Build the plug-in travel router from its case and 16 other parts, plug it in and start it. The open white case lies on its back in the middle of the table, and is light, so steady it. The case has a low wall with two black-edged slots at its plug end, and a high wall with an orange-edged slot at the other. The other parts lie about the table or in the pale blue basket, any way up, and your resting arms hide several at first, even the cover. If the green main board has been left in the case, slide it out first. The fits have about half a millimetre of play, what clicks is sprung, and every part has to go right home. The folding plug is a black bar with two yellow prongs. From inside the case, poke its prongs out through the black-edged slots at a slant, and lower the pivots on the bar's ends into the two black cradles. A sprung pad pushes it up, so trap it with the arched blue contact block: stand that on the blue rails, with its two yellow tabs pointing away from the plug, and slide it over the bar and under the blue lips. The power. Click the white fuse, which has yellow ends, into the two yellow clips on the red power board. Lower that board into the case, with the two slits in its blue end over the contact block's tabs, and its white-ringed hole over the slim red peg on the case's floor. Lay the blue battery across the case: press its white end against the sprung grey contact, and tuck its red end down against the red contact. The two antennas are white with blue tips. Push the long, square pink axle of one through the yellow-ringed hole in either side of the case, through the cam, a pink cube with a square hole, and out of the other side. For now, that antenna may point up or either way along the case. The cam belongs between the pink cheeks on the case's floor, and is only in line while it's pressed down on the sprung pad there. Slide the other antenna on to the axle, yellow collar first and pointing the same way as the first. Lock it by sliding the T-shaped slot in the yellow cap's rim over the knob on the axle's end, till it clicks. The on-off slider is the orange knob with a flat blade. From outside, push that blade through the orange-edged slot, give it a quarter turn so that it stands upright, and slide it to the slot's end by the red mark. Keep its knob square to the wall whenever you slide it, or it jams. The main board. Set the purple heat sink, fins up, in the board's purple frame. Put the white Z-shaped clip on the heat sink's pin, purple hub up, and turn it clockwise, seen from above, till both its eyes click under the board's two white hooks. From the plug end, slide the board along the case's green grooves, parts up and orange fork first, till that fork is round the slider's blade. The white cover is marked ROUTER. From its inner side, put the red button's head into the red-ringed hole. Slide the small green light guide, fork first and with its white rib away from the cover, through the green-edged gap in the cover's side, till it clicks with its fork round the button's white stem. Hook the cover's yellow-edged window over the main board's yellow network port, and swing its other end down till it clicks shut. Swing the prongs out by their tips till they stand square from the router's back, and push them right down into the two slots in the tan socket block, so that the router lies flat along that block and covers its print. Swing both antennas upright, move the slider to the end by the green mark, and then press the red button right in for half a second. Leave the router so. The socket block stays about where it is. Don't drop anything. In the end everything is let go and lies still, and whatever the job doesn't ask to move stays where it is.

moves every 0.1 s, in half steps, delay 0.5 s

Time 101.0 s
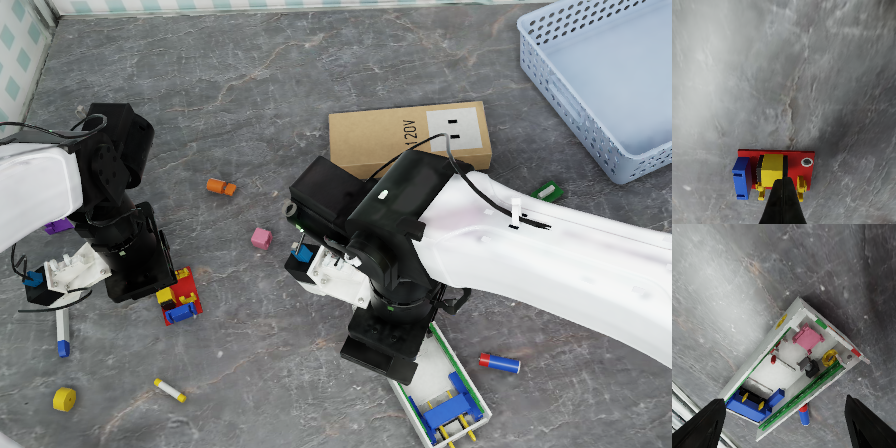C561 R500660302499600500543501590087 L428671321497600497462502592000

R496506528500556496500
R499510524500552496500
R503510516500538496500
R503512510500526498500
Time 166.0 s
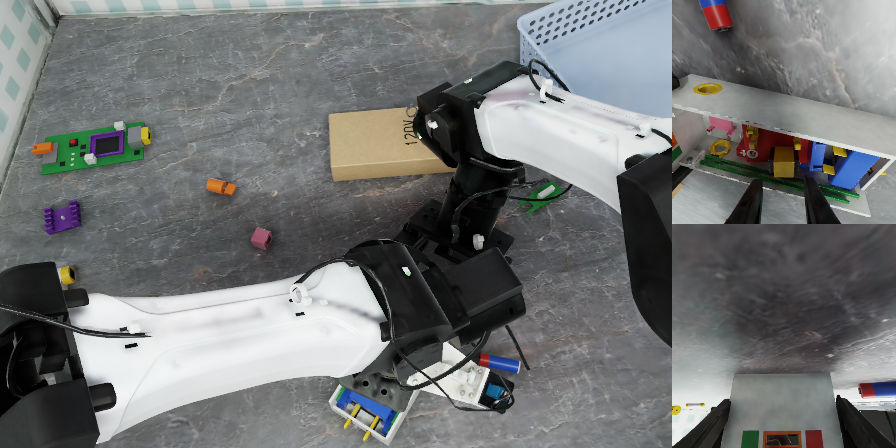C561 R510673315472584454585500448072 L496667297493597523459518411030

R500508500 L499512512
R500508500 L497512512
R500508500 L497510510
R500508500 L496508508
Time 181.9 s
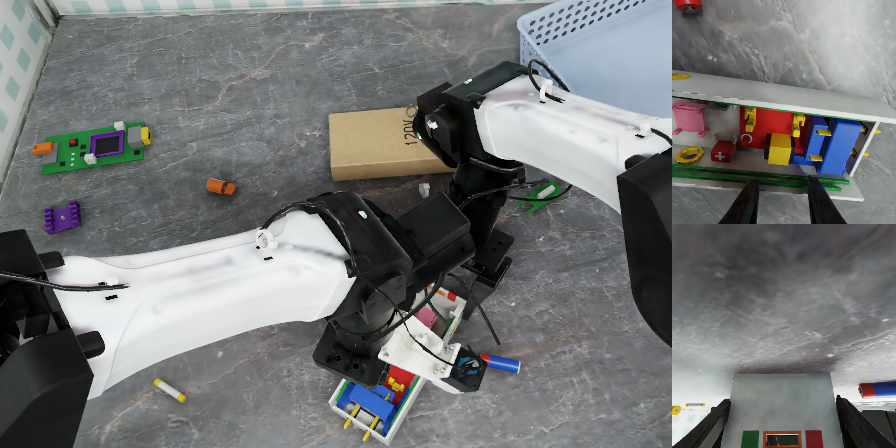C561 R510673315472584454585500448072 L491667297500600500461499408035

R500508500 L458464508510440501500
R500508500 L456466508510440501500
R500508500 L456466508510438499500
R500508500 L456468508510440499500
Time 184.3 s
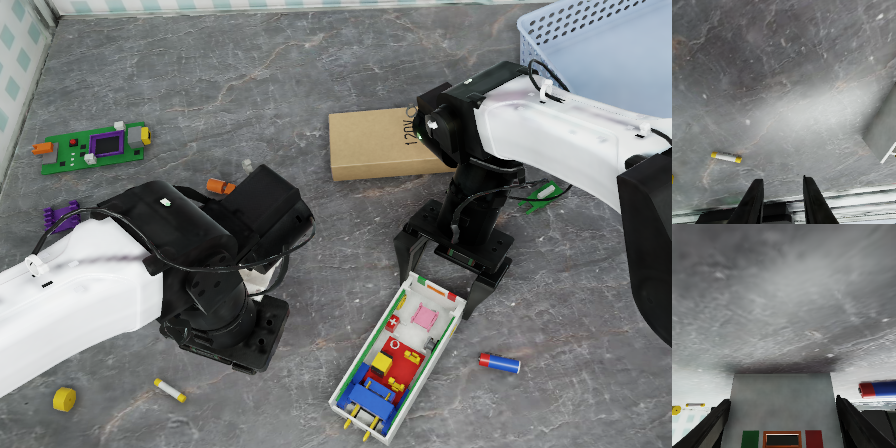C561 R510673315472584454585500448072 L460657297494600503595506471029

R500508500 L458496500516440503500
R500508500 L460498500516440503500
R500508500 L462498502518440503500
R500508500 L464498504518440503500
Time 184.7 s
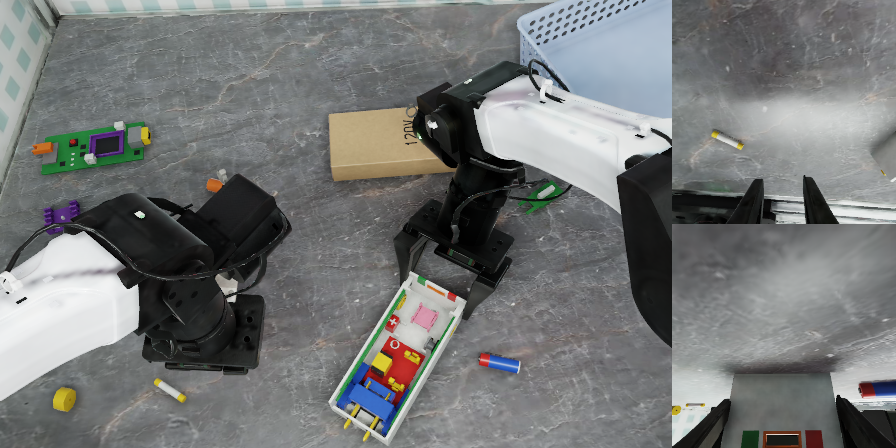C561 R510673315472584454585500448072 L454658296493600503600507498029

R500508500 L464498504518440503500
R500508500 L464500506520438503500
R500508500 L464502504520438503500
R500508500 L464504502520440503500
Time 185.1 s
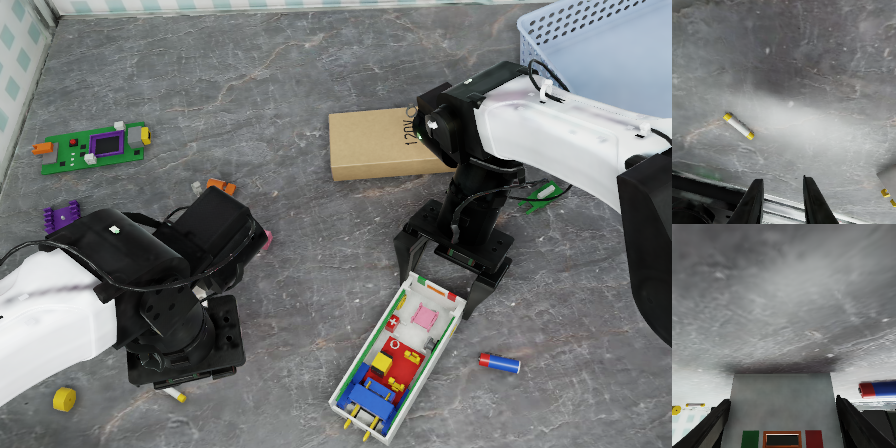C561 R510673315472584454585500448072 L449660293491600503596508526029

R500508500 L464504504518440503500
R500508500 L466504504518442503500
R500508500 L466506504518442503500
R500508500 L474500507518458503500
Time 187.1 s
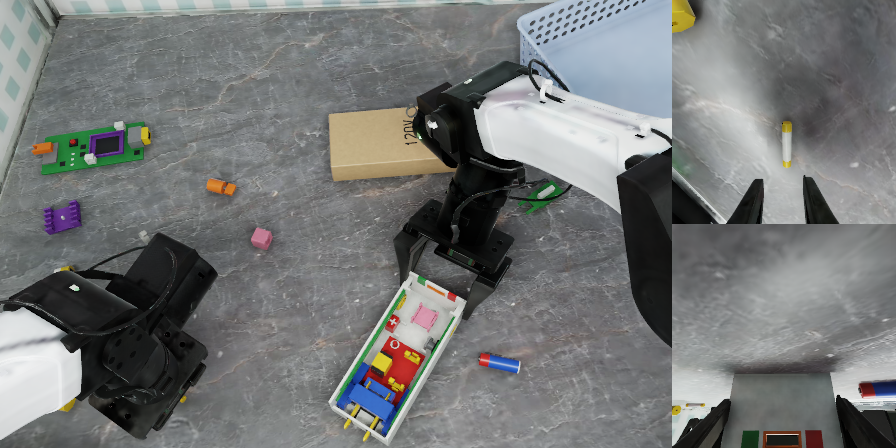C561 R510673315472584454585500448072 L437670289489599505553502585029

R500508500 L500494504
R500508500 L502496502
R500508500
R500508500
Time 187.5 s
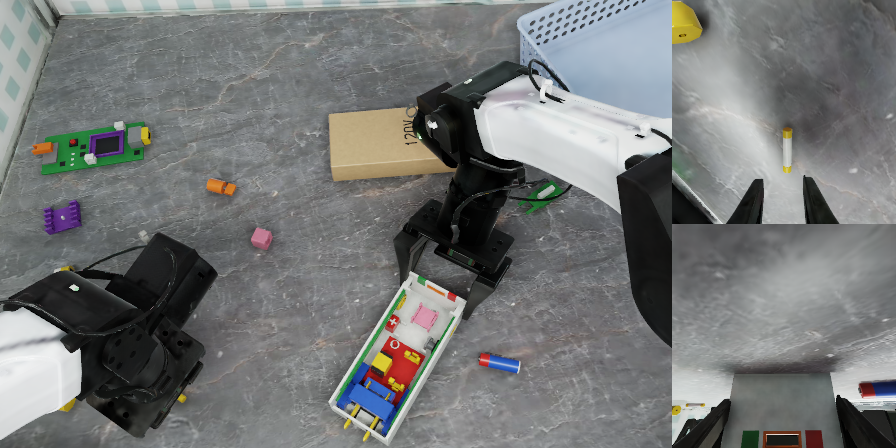C561 R510673315472584454585500448072 L436670290486599507552502585029

R500508500 L500506502
R500508500 L500512502
R500508500 L498522504
R500508500 L496532502
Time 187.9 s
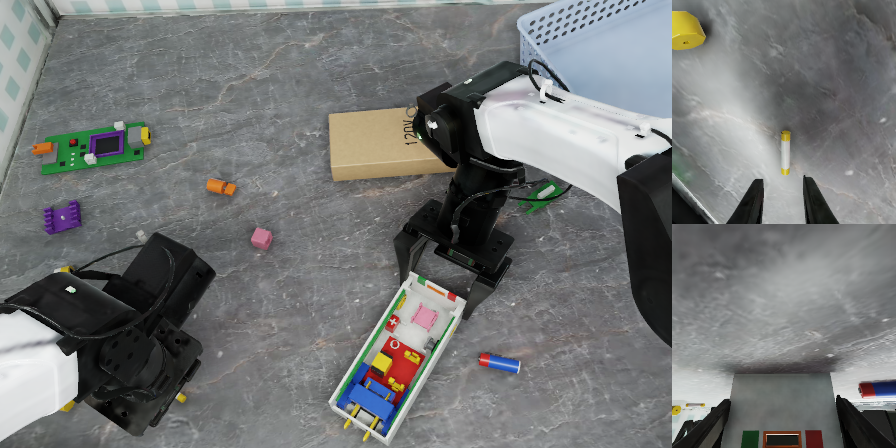C561 R510673315472584454585500448072 L436669291485598509551500586029

R500508500 L494536500
R500508500 L496528500
R500508500 L498522502
R500508500 L498522500
R500508500 L496526496
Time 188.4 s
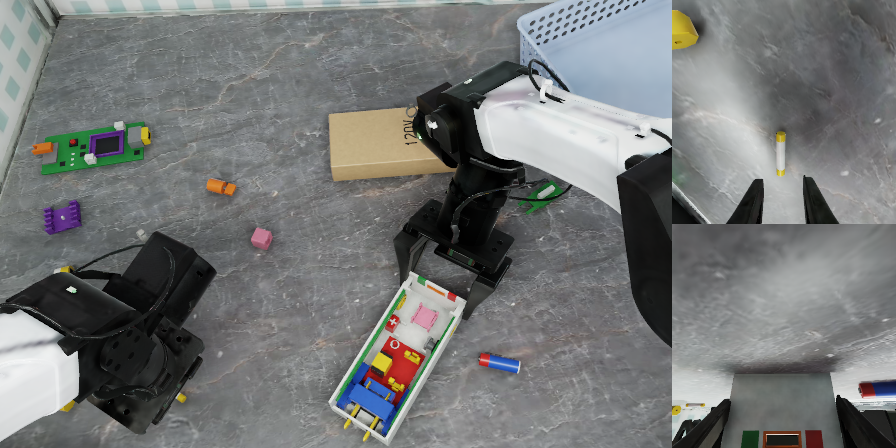C561 R510673315472584454585500448072 L436670292486598510551499586029

R500508500 L496524496
R500508500 L496522496
R500508500 L496522498
R500508500 L496520496
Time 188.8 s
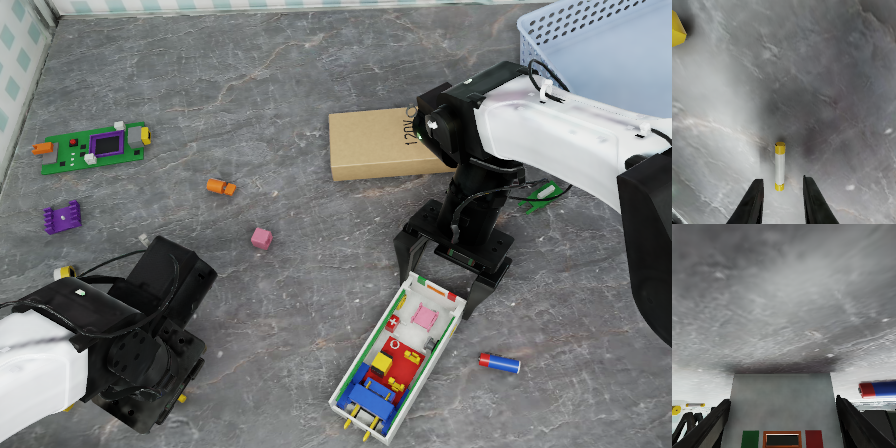C561 R510673315472584454585500448072 L435673292485598510550499587029

R500508500 L496516494
R500508500 L498512494
R500508500 L496510492
R500508500 L496512492
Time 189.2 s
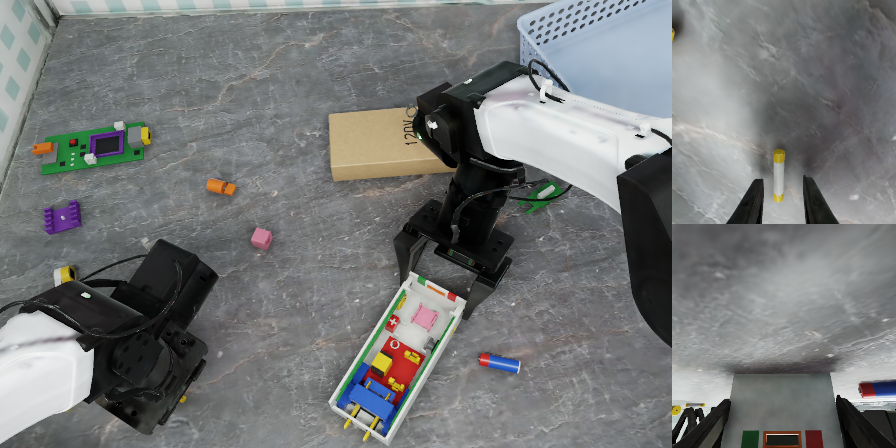C561 R510673315472584454585500448072 L435675292485598510550499587029

R500508500 L496512492
R500508500 L498508492
R500508500 L500504496
R500508500
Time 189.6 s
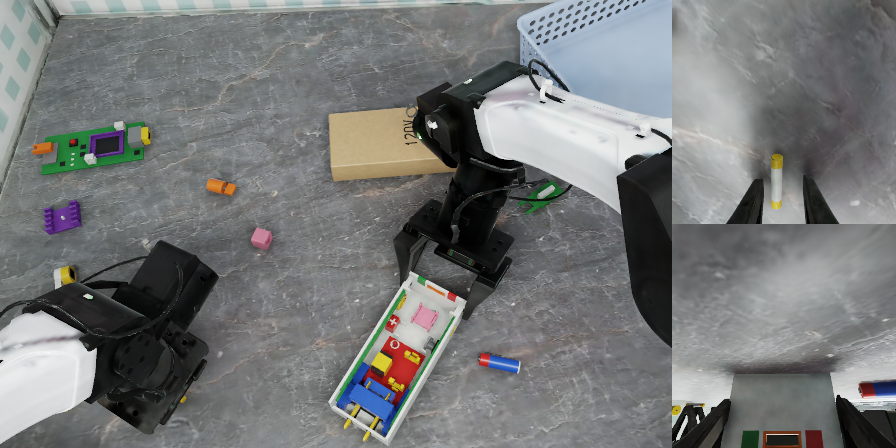C561 R510673315472584454585500448072 L435676293486598510550498586029

R500508500
R500508500
R500508500
R500508500
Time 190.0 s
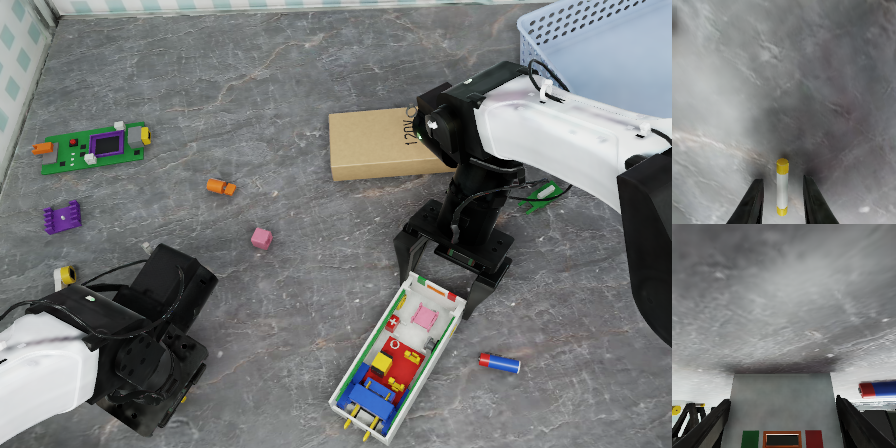C561 R510673315472584454585500448072 L435677292485598509551500586029

R500508500 L502502498500500500494
R500508500 L502500498500500500494
R500508500 L502500498500500500488
R500508500 L502500500500500500488
R500508500 L500500500500500500490
R500508500 L500500500500500500492
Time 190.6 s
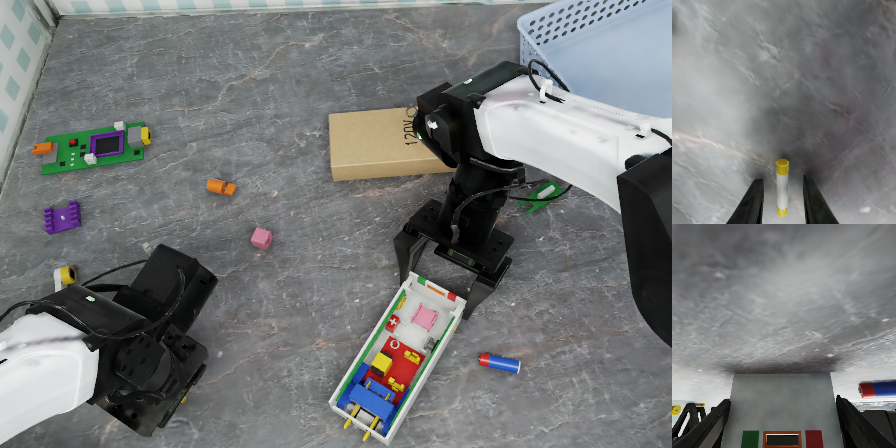C561 R510673315472584454585500448072 L434678292485598509552500586027

R500508500 L500500500500500500494
R500508500 L502500500500500500495
R500508500 L500500500500500500495
R500508500 L500500500500500500495
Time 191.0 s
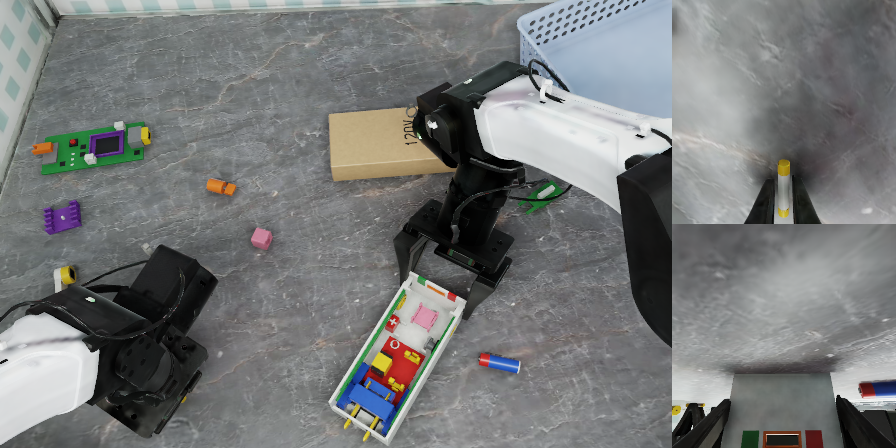C561 R510673315472584454585500448072 L434678292485598509552500586012

R500508500 L500500500500500500504
R500508500
R500508500
R500508500
R500508500 L500492500
R500508500 L500484502
R500508500 L504468504500504498500
R500508500 L510452505500508498500
R500508500 L527444519504520496500
R500508500 L537446522504532498500
R500508500 L547454524504544498500
R500508500 L554456527504548498500
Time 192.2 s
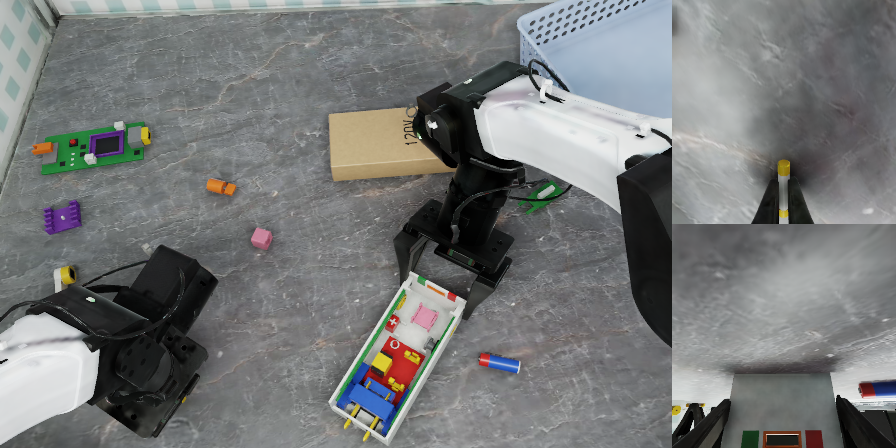C561 R510673315472584454585500448072 L434677291485598508552501586007

R500508500 L560460527504552498500
R500508500 L566462529504554498500
R500508500 L567466524504556498500
R500508500 L569466524506556496500
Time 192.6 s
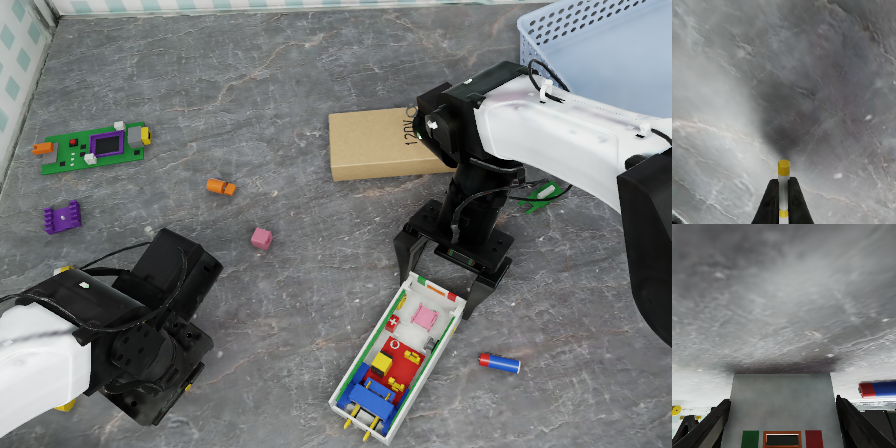C561 R510673315472584454585500448072 L439671294487598512559498580007

R500508500 L573468522506556496500
R500508500 L577470522508556496500
R500508500 L581472522510556495500
R500508500 L583474522512556493500
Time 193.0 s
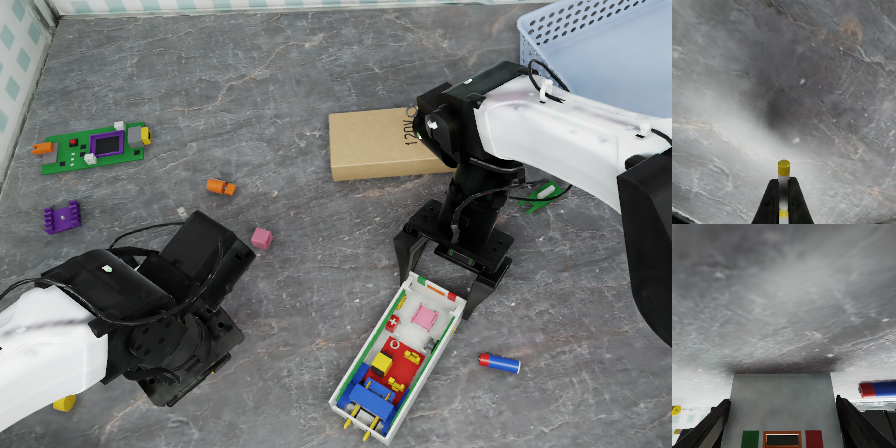C561 R510673315472584454585500448072 L448666298492598517578495563007

R500508500 L587476519512556491500
R500508500 L591478517514556491500
R500508500 L595480515514556491500
R500508500 L597482513513556489500
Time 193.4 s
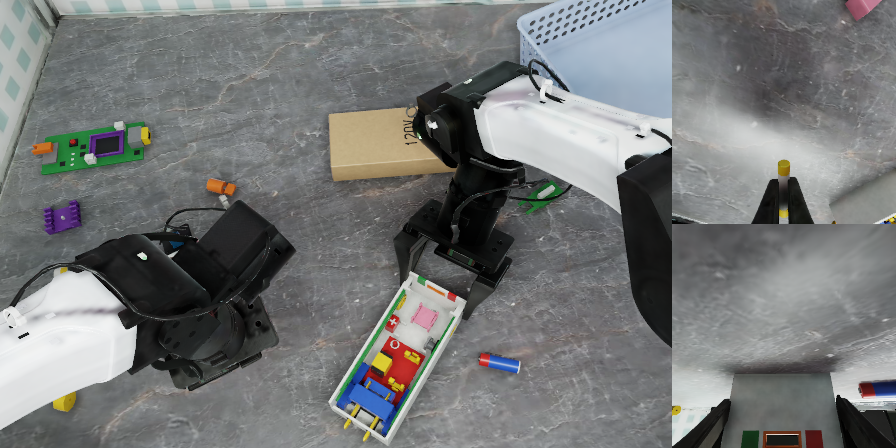C561 R510673315472584454585500448072 L458662300498598519592495539007

R500508500 L599484509515556489500
R500508500 L600484505515556487500
R500508500 L602486501517556487500
R500508500 L604488500517556487500
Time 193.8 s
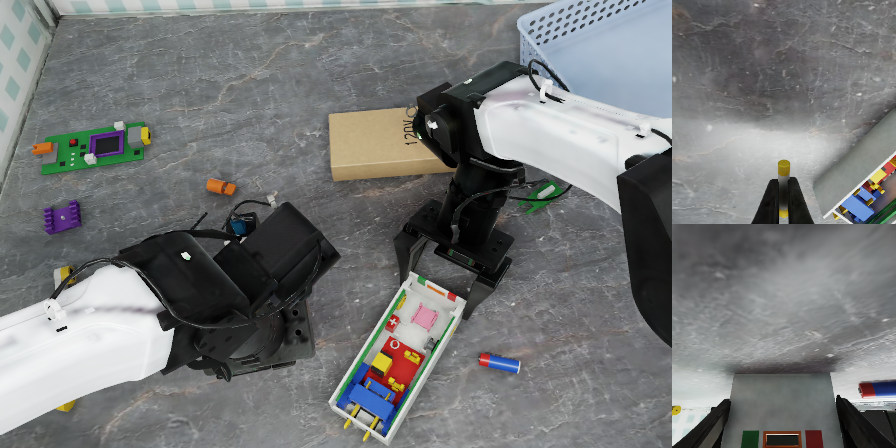C561 R510673315472584454585500448072 L470661300504598521599493512007

R500508500 L578486506513540487500
R500508500 L574486504513536487500
R500508500 L572484502513534487500
R500508500 L574486500513534487500
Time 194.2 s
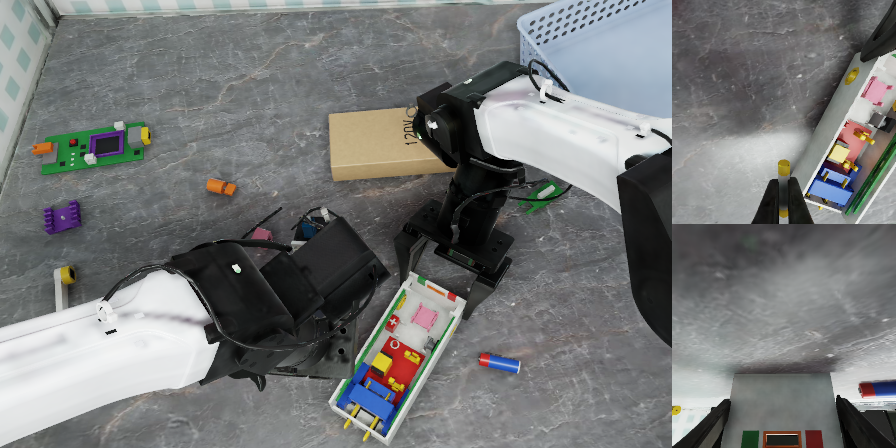C561 R510673315472584454585500448072 L482662299512597522598492484007

R500508500 L562484503511526487500
R500508500 L552488505509520487500
R500508500 L546492508509516487500
R500508500 L546496506507516490500
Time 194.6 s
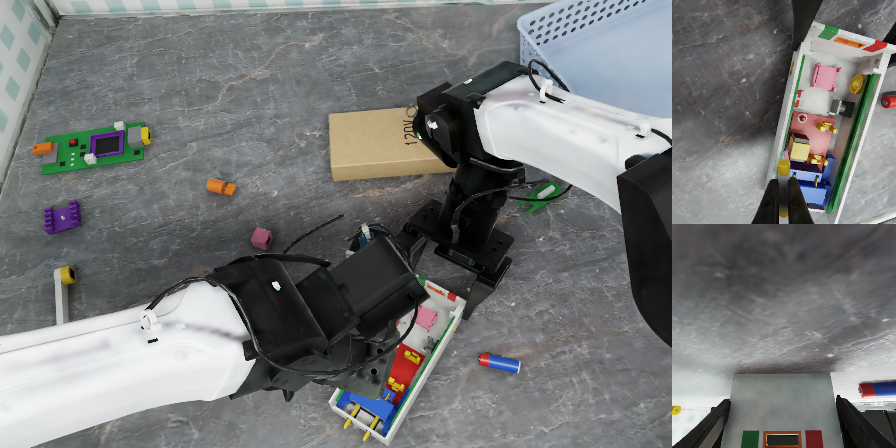C561 R510673315472584454585500448072 L491663297518596522593491464007

R500508500 L544498504507514490500
R500508500 L538496506507510490500
R500508500 L534496506505508490500
R500508500 L528500508505506490500
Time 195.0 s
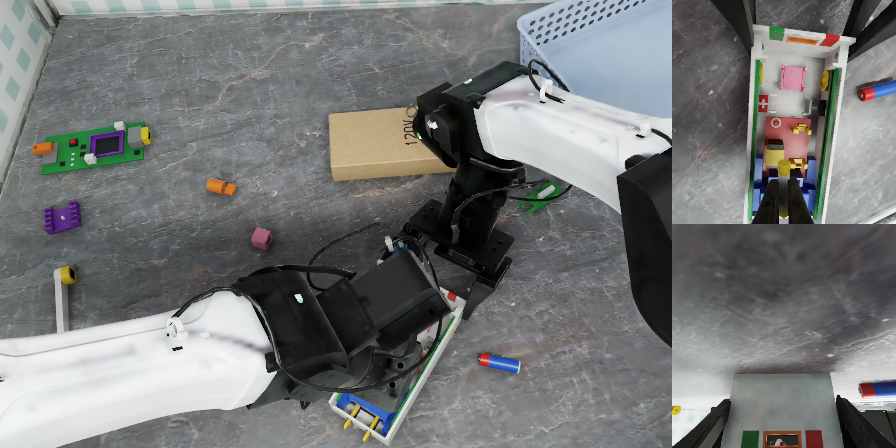C561 R510673315472584454585500448072 L496664295522595522588491453007

R500508500 L522506507506506492500
R500508500 L520506507504504492500
R500508500 L516504505504504494500
R500508500 L516500505504504494500
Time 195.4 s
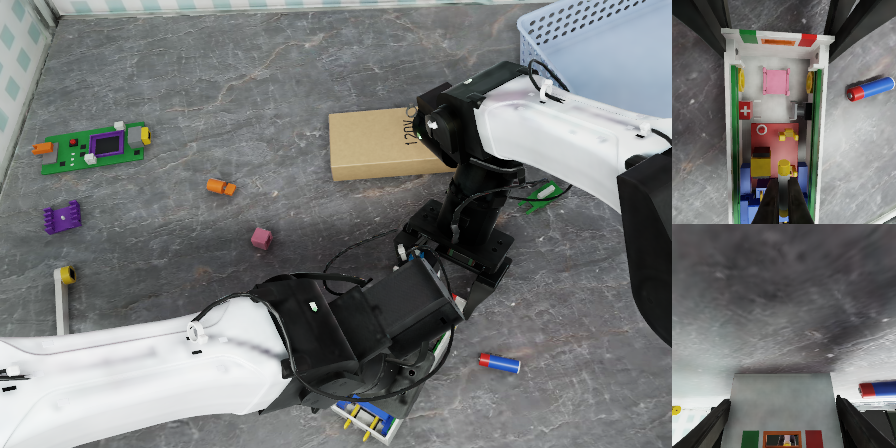C561 R510673315472584454585500448072 L499665294524594522585491448007

R500508500 L516498505504504494500
R500508500 L514498503504504494500
R500508500 L514498503502504496500
R500508500 L510498501
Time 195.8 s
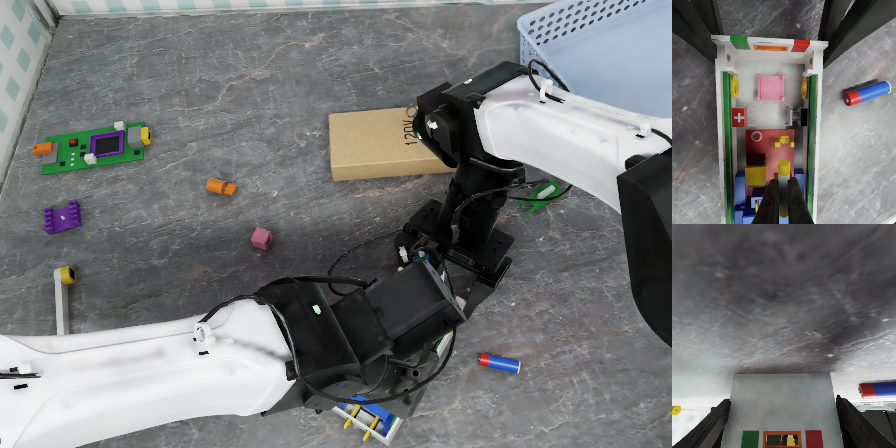C561 R510673315472584454585500448072 L500667295525594523585490448007

R500508500 L508498502
R500508500 L508496502
R500508500 L506496502
R500508500 L504496502
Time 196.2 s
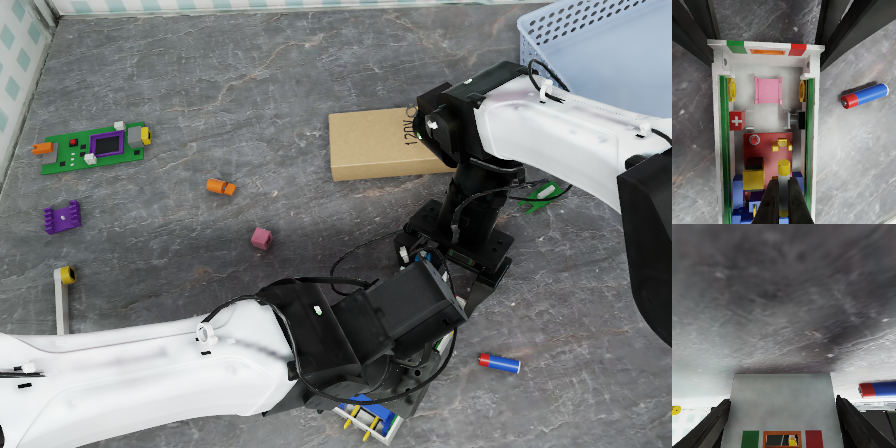C561 R510673315472584454585500448072 L501667295527593524584489447007

R500508500 L504496502
R500508500 L504496502
R500508500 L504496502
R500508500 L504494502
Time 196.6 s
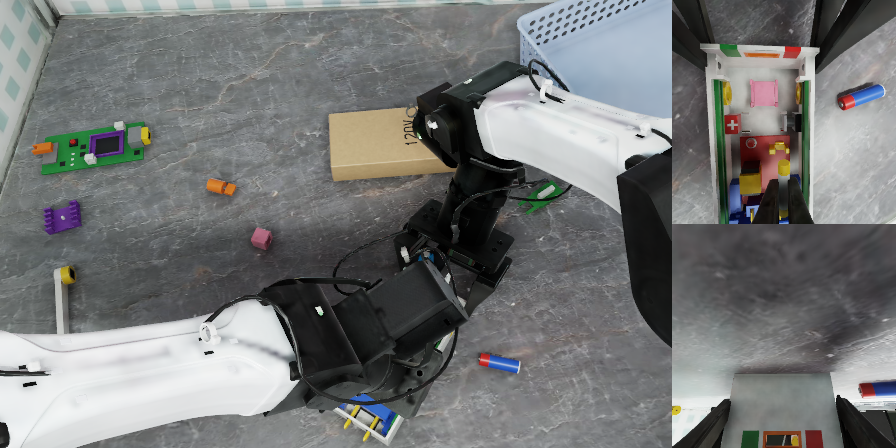C561 R510673315472584454585500448072 L502667295527593523583489446007

R500508500 L504494502
R500508500 L502496500
R500508500
R500508500
R500508500
R500508500
R500508500
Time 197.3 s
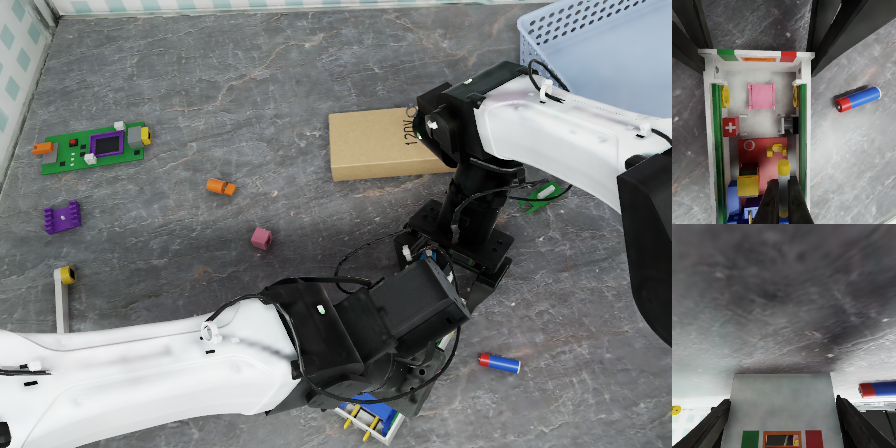C561 R510673315472584454585500448072 L502666295528593524583489446007

R500508500
R500508500 L494502502
R500508500 L492502506502498500500
R500508500 L492506506
R500508500 L494510504502500500500
R500508500 L494516504
R500508500 L494522504
R500508500 L492522502
R500508500 L490522503
R500508500 L492518502
R500508500 L492516502
R500508500 L492516502
R500508500 L490514503
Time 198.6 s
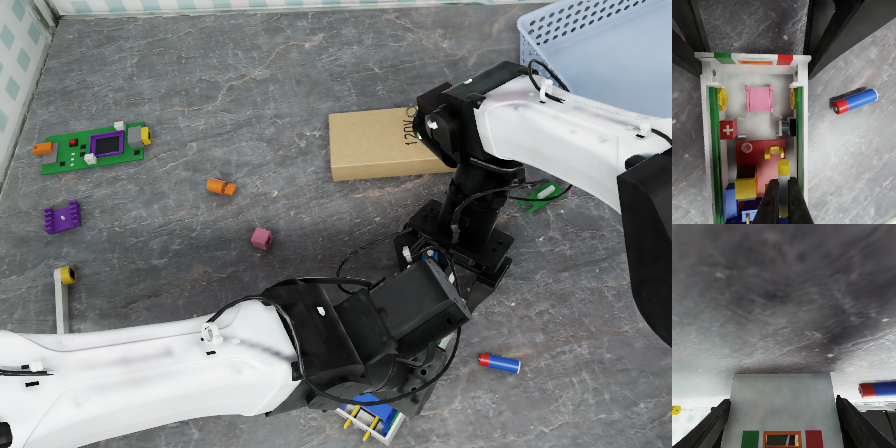C561 R510673315472584454585500448072 L503667296529593524583488445007

R500508500 L492512502
R500508500 L494506504
R500508500 L498502504
R500508500
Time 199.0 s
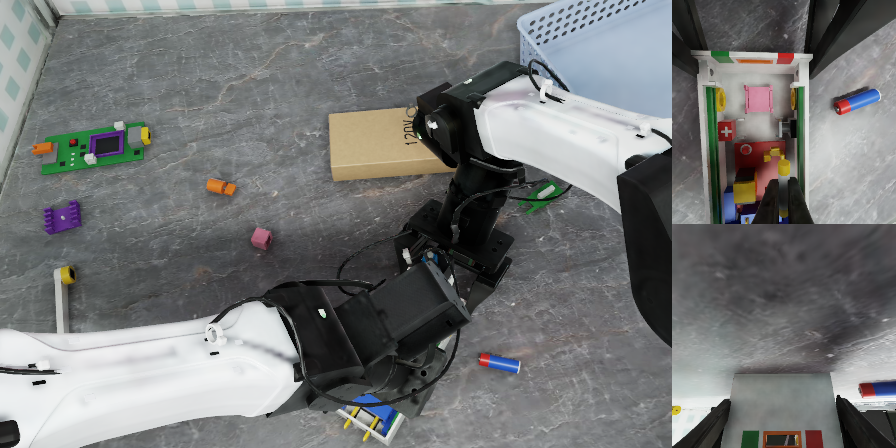C561 R510673315472584454585500448072 L503668296529593524583488445007

R500508500
R500508500
R500508500
R500508500
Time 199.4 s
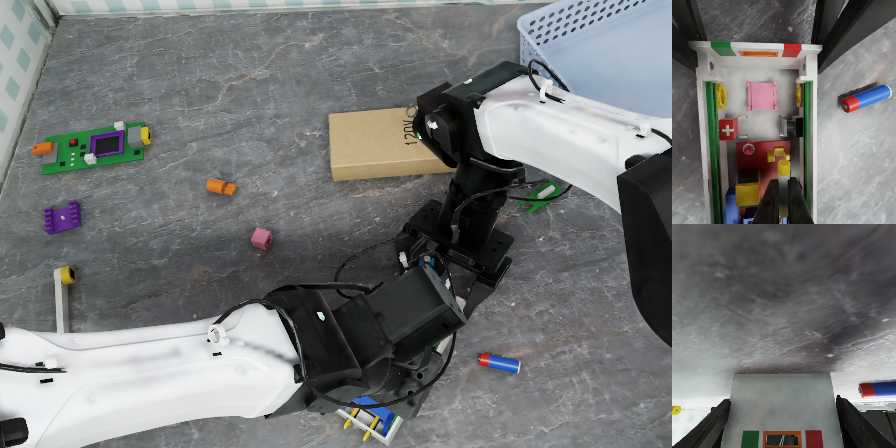C561 R510673315472584454585500448072 L502669296528593524583489445007

R500508500
R500508500
R500508500
R500508500
R500508500
R500508500
R500508500
R500508500
R500508500
R500510500
R500508500
R500508500
R500508500
R500508500 L498500498
R500508500 L498502498
R500508500 L498504498
R500508500
R500508500 L502502500
R500508500
R500508500
R500508500
R500508500
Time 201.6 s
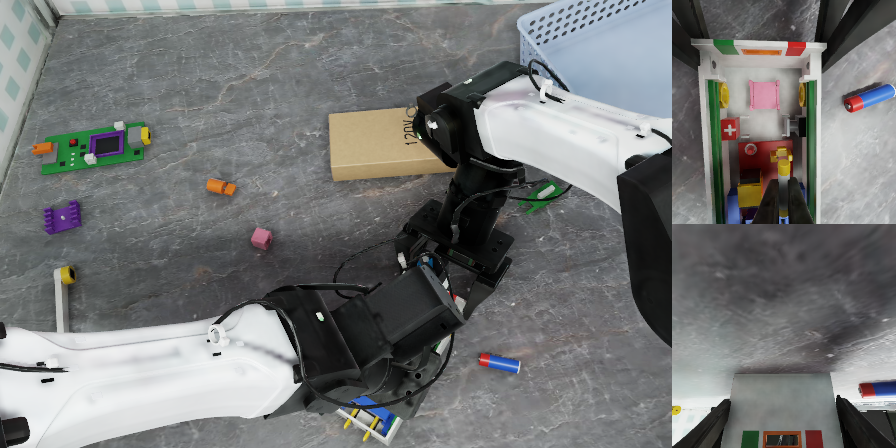C561 R510673315472584454585500448072 L502670296528593524583489445007

R500508500
R500508500
R500508500
R500508500
R500508500
R500508500
R500508500
R500508500
R500508500
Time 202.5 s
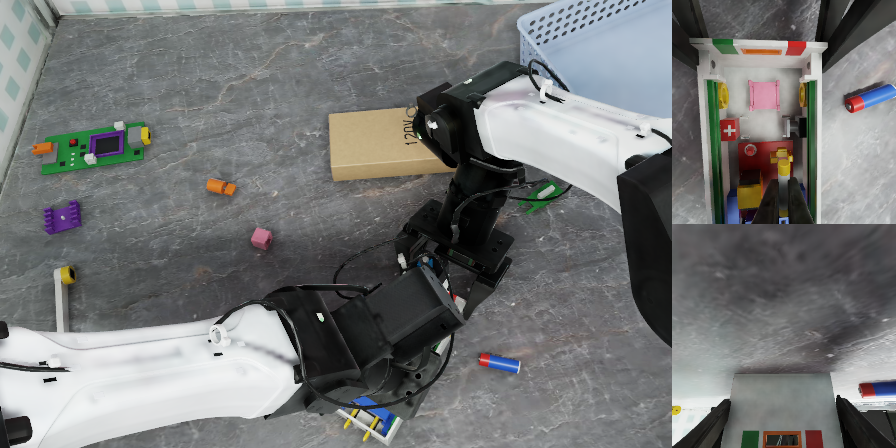C561 R510673315472584454585500448072 L502670296528593524583489445007

R500508500 L502502496
R500508500 L502504496
R500508500 L502506496
R500508500 L502508498
R500508500 L502508498
R500508500 L504508500
R500508500 L504508500
R500508500 L504508498
R500508500 L500512496
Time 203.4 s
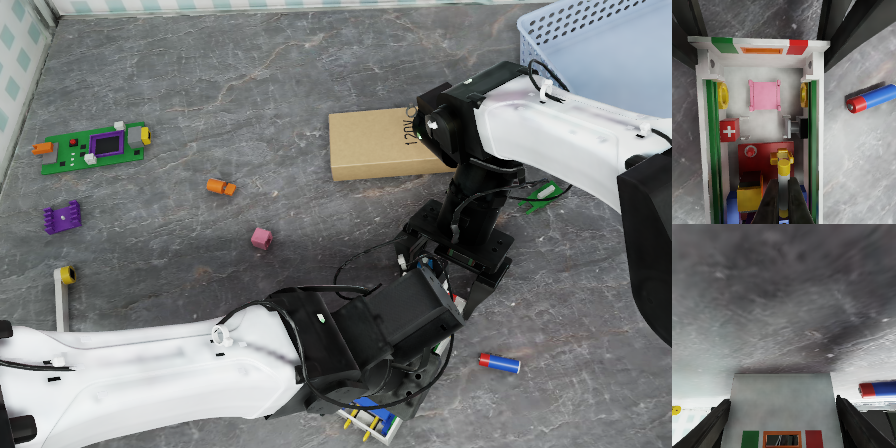C561 R510673315472584454585500448072 L502671296528593524583489445007

R500508500 L496512496
R500508500 L494512494498500504500
R500508500 L490514493498500506500
R500508500 L490512493496500506500
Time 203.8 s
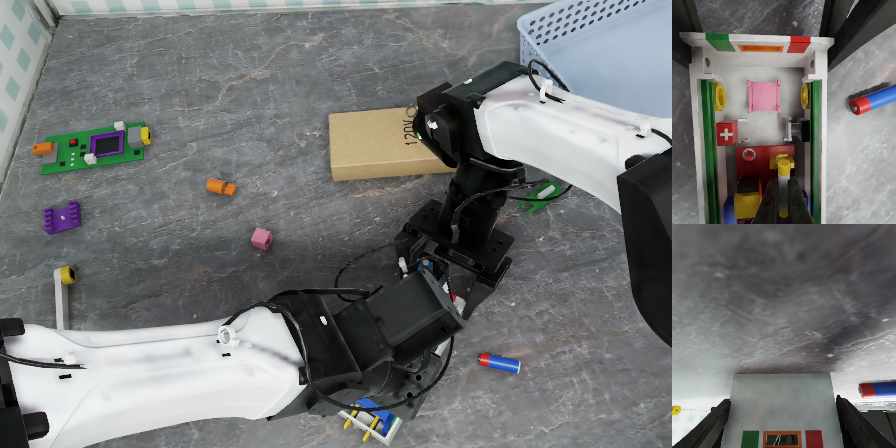C561 R510673315472584454585500448072 L502672296528593525583489445007

R500508500 L490508495
R500508500 L492506494
R500508500 L492506494
R500508500 L492506494
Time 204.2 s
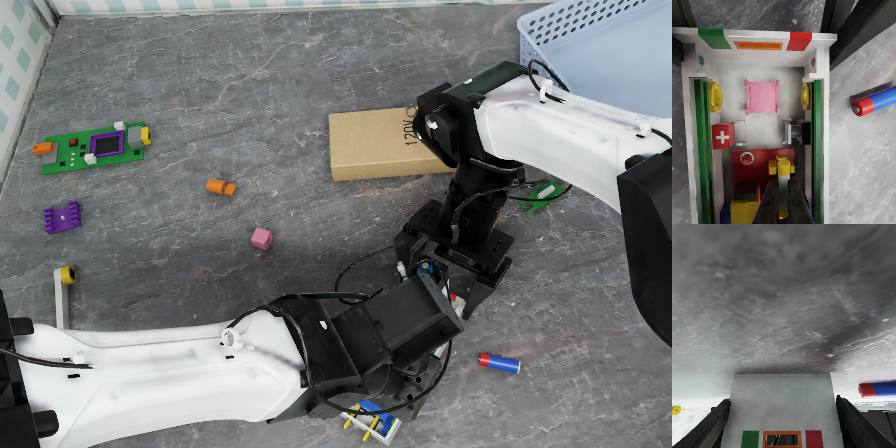C561 R510673315472584454585500448072 L502674296529593525583489445007

R500508500 L492506494
R500508500 L492506494
R500508500 L492506494
R500508500 L492506494
R500508500 L492504494
R500508500 L494504496
R500508500 L494504496
R500508500 L494504496
R500508500 L494504496
R500508500 L494504496
R500508500 L494504496
R500508500 L494504496
R500508500 L494504496
R500508500 L494504496
R500508500 L494504496
R500508500 L496502496
R500508500 L496500496500500500500
R504510504504502496490 L496500494
R506510508506502496490 L494500494
R507512512508502496490 L491502490
R509512516510502495490 L489504489498500502500
R509512518510502495490 L487506487
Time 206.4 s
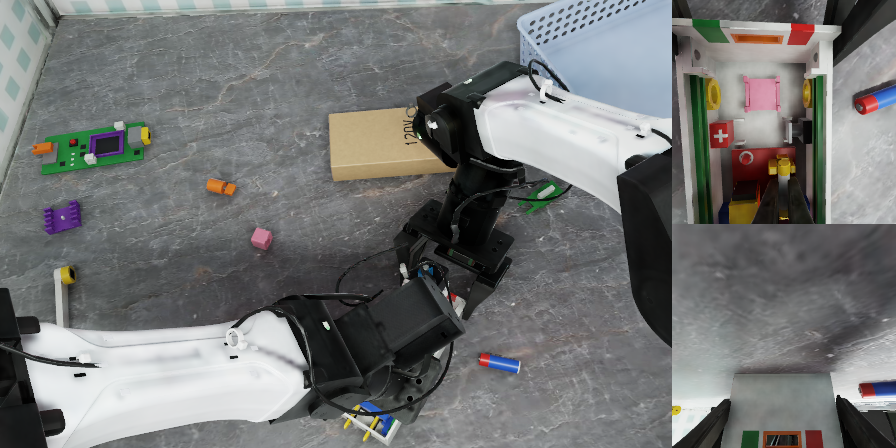C561 R510673315472584454585500448072 L502674296528593524583489445007

R511514521512502495490 L485508487496502504500
R511514519512502495490 L485508487496502504500
R509514520512502495490 L485508487
R509514518510500493490 L485508487496502504500
R509512518510500493490 L485508487
R509514520510502495490 L485508487
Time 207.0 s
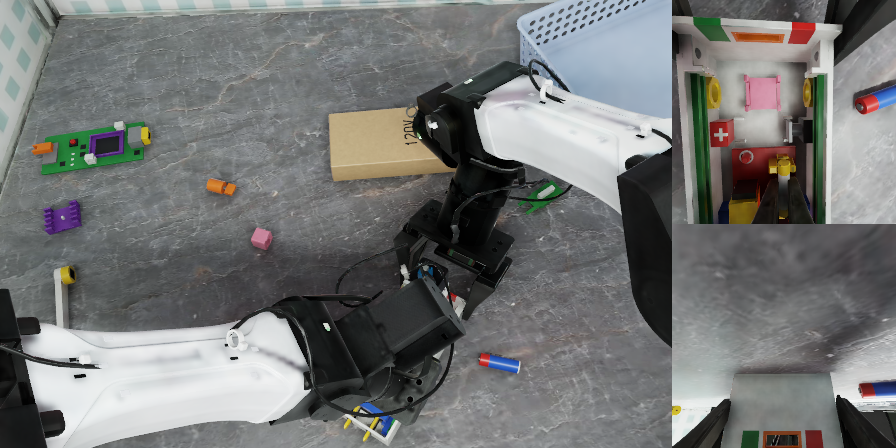C561 R510673315472584454585501448072 L502674295528593525583490446007

R509514520510502495490 L485508487
R509514520510502495490 L487508489
R509514520510500495490 L487508491
R509514520510500495490 L487508491
R509514520510500495490 L487508491
R507514518510500495490 L487508491
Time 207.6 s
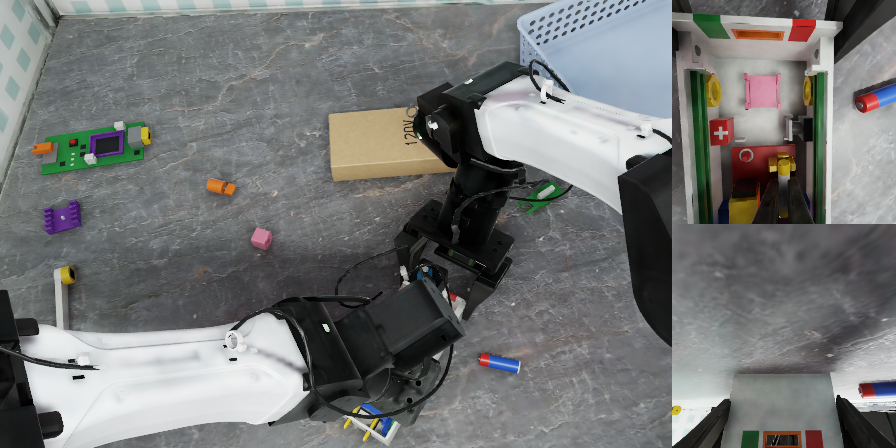C561 R510673315472584454585501448072 L502674295528593525583490445007

R507514518510500495490 L487508491
R507512520510500495490 L489506491
R509514520510500495490 L489508491
R509514520510500495490 L489506491
R509514520510500495490 L489506491
R507514518510500495490 L489506491
R507514518510500495490 L488508493494500506500
R507514520510500495490 L486510495492500506500
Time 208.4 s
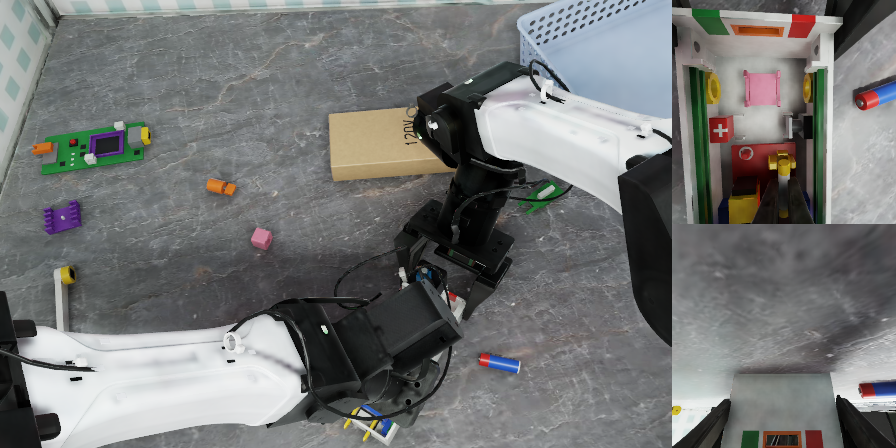C561 R510673315472584454585501448072 L501674295528593524583490445007

R509514520510500495490 L486512495485500511500
R509514520510500495490 L486514495481500515500
R507514520510500495490 L488518493475500519500
R507514518510500495490 L488520493473502519500
R507512520512500495490 L487520491473502519500
R509514520510500495490 L485520491475502517500
R509514520510500495490 L487520491483502513500
R509514520510500495490 L485518491489502511500
R507514518510500495490 L488518493492502508500
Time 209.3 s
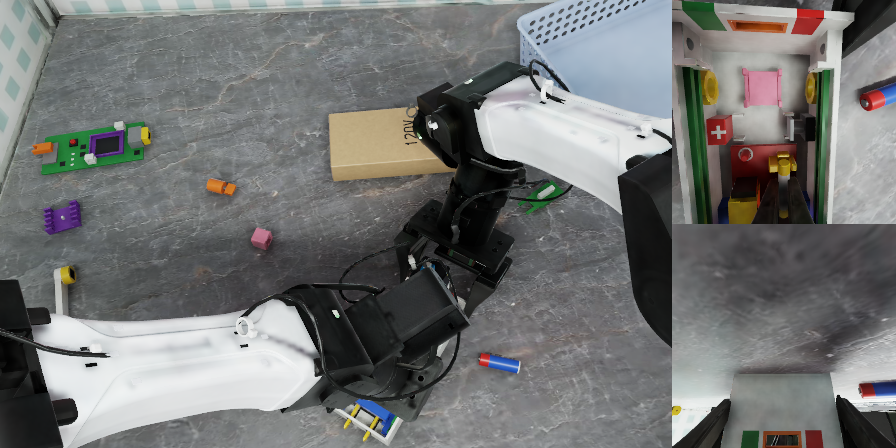C561 R510673315472584454585501448072 L501675295524595518584490447007

R507514520510500495490 L488518493492502508500
R509514520510500495490 L488518493492502508500
R509514520510500495490 L488518493492502508500
R507514520510500495490 L487518491492502508500
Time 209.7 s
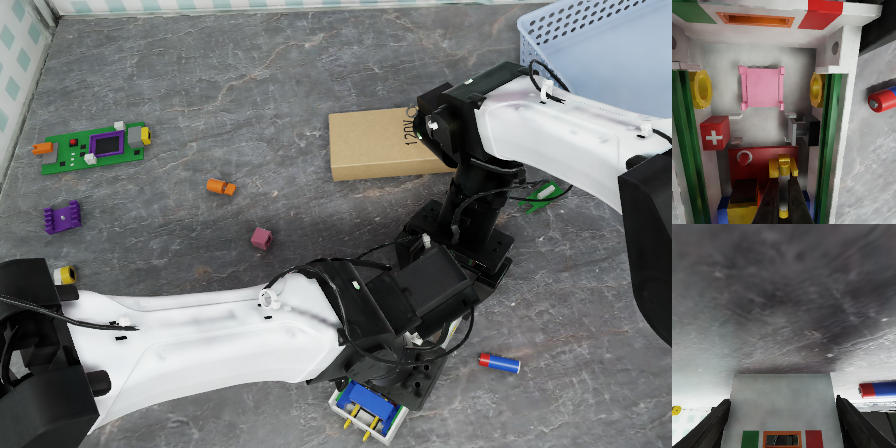C561 R510673315472584454585501448072 L501675295519598510585489448007

R507514518510500495490 L488518493492502508500
R507514520510500495490 L488518493492502508500
R509514520510500495490 L487518491492502508500
R509514520510500495490 L487518491492502508500
R509512520510500495490 L488518493492502508500
R507514518510500495490 L488518493492502508500
R507514518510500495490 L489516491494504506500
R507514518510500495490 L491514488496504504500
R509514520510500495490 L495510490502504500500
R509514520510500495490 L496506494508504496500
R509514520510500495490 L496504494510504493500
R507514518510500495490 L498504492510504495500
R507514518510500495490 L493506490504504500500
R509514520510500495490 L489510489500504504500
R509514520510500495490 L487510487496504506500
R509514520510500495490 L485512485494502508500
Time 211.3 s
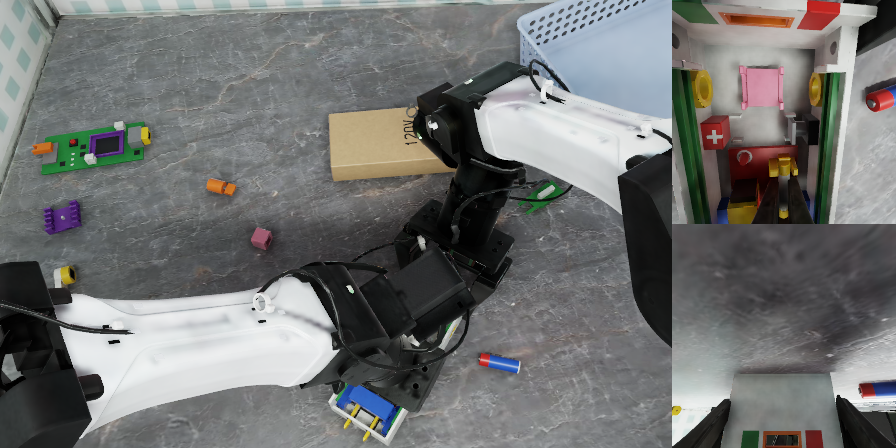C561 R510673315472584454585501448072 L501675295521597512584488447007

R507514518510500495490 L485512485494502508500
R507514518510500495490 L485512485494504508500
R509514520510500495490 L485512485494504508500
R509514520510500495490 L485512485494504508500
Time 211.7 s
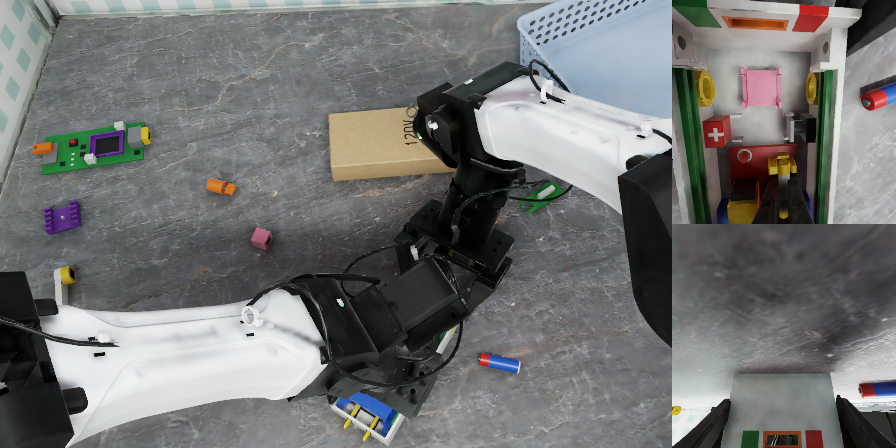C561 R510673315472584454585501448072 L501675295524596515584488446007

R509512520510500495490 L485512485494502508500
R507514518510500495490 L485512485494502508500
R507514518510500495490 L485512485494502506500
R509514520510500495490 L485512485494504506500
R509514520510500495490 L485512485494504506500
R509514520510500495490 L485512485494502506500
R507514518510500495490 L485512485494502506500
R507512520510500495490 L485512485494502506500
R509512520510500495490 L485512485494502506500
R509514520510500495490 L483514487492502508500
R507514520510500495490 L483516489491502511500
R507514520510500495490 L483520489483502515500
R507512520510500495490 L483524487477502517500
R509514520510500495490 L483526487477502517500
R507512520512500495490 L483526483477502515500
R507514520510500495490 L483526485483502513500
R509514520510500495490 L483526485485502511500
R509514520510500495490 L485526483486502509500
R507514520510500495490 L485526483486502509500
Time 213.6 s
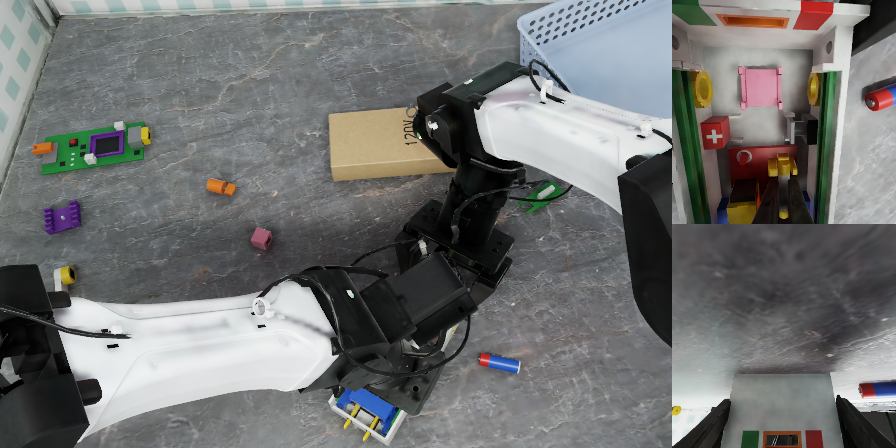C561 R510673315472584454585501448072 L501675295520597512584489447007

R507514518510500495490 L485526485486502509500
R509514520510500495490 L483526485486502509500
R509514520510500495490 L483526485488502507500
R509514520510500495490 L485526485488502507500
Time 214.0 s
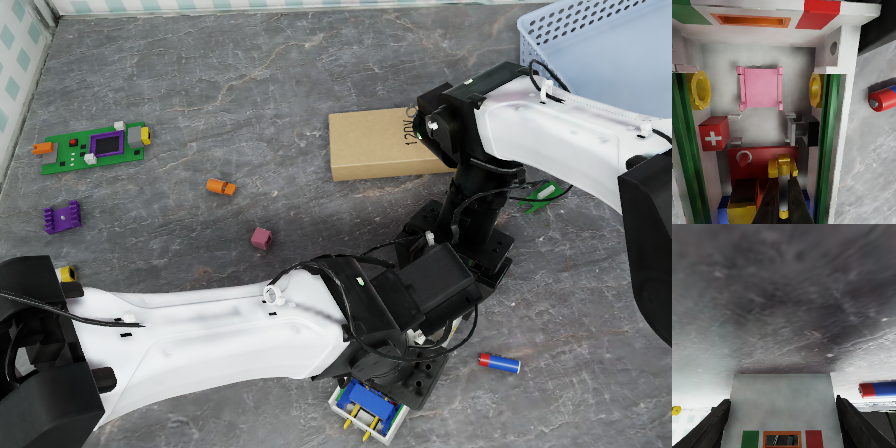C561 R510673315472584454585501448072 L501675295518598509584490447007

R507514518510500495490 L485526483488502507500
R507512518510500495490 L485526485488502507500
R507512520510500495490 L483526485488502507500
R509512520510500495490 L483526485488502507500
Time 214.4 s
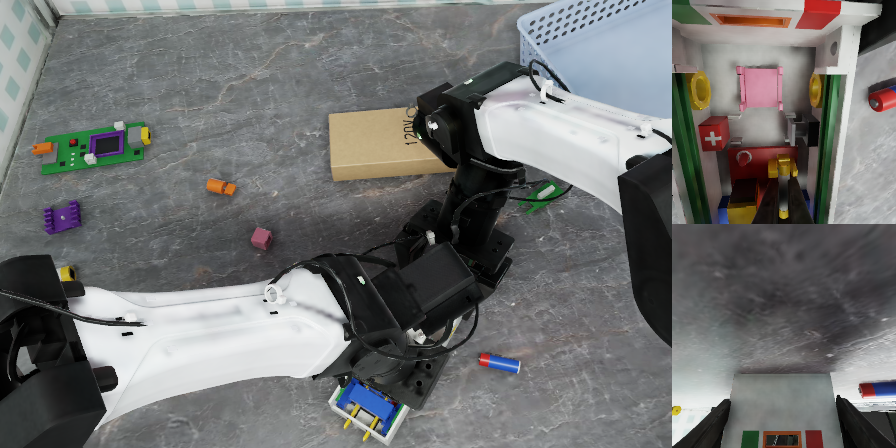C561 R510673315472584454585500448072 L501675295517598509584490447007

R509514520510500495490 L485526485488502507500
R509514520510500495490 L487524483488502507500
R507514518510500495490 L489522483490504507500
R507512520510500495490 L491518486492502504500
R509514520510500495490 L493512490494502504500
R509514520510500495490 L496510492496502502500
R507512520510500495490 L496506494
R507512518510500495490 L496506494496502502514
R507514518510500495490 L496508494496502502505
R509514520510500495490 L500506498
R509512520512500495490 L500504498498502502495
R507512516510500495490 L496498498
R505512512510498495490 L496488498
R505512510508500496490 L494478498
R505512510508500496490 L492470498
